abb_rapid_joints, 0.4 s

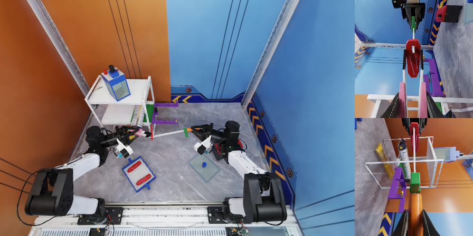R joints 3 78 38 33 -64 -92, 331 -141 250, 41 91 -6, 7 3 100, 18. L joints -2 82 34 50 68 85, 321 135 245, 34 -94 1, -3 -2 -100, 32. Camera -125 -63 879, 64 0 -76, -1 -100 -1
T_ROB_R: MoveAbsJ [2.5,78.0,38.1,33.1,-63.9,-92.5], vmax, fine, tool0;
T_ROB_R: g_MoveTo 17.7;
T_ROB_L: MoveAbsJ [-2.4,82.0,34.1,50.1,68.4,85.2], vmax, fine, tool0;
T_ROB_L: g_MoveTo 31.8;

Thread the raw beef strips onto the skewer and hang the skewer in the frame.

T_ROB_R: MoveAbsJ [9.9,78.0,37.0,36.2,-56.3,-89.9], vmax, fine, tool0;
T_ROB_R: g_MoveTo 0.0;
T_ROB_L: MoveAbsJ [-2.4,82.2,34.1,50.6,68.4,85.2], vmax, fine, tool0;
T_ROB_L: g_MoveTo 20.4;
